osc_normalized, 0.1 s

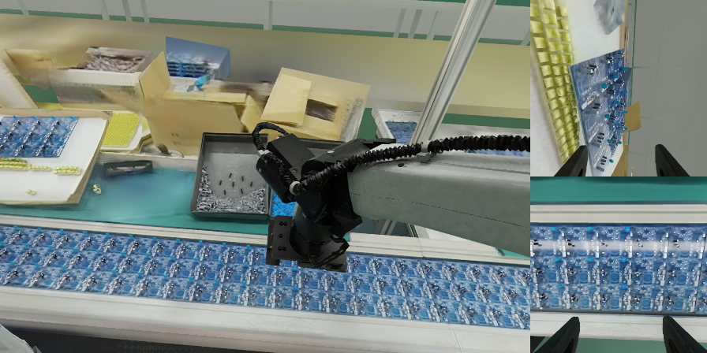R 241 -52 85, 26 4 -97, 1 -100 -4, 69. L 426 628 111, 98 10 -16, 16 1 99, 55. Camera -65 0 527, 75 3 -66, 7 -100 4

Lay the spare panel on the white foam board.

[0.000, 0.000, 0.000, 0.000, 0.000, 0.000, -0.49, -0.057, -0.011, 0.027, -0.006, 0.004, -0.002, -0.43]
